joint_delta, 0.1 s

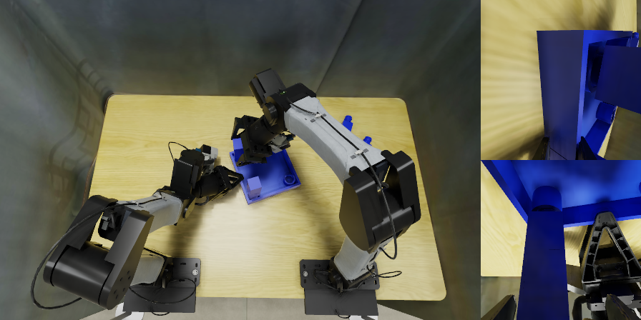R joints 28 110 86 -57 -35 109, 302 36 114, -15 56 -81, -98 -21 4, 74. L joints -19 90 18 25 37 -56, 250 37 23, 33 -74 -58, 20 -54 81, 23. Camera 39 25 781, 33 1 -94, 1 -100 0

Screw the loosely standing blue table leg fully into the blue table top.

R540534607413640472500 L497507494492482500499
